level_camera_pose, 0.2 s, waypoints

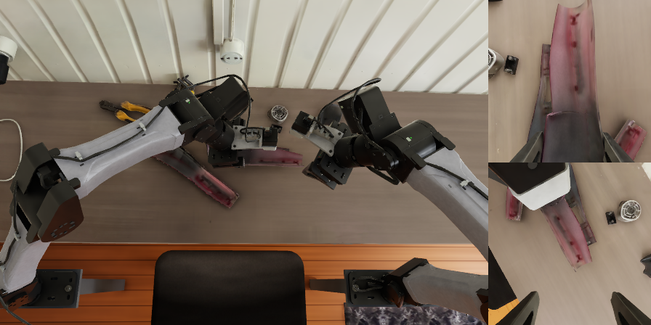R 191 712 242, -38 91 20, 48 1 88, 71. L 39 782 273, 46 89 -3, -5 0 -100, 56. Camera 865, 6 95 31, 100 -6 0
R548678311462591520548501588071 L510695318546589497495500400056

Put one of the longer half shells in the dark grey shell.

R548678311462590519549502587072 L509702326543590496493499400015
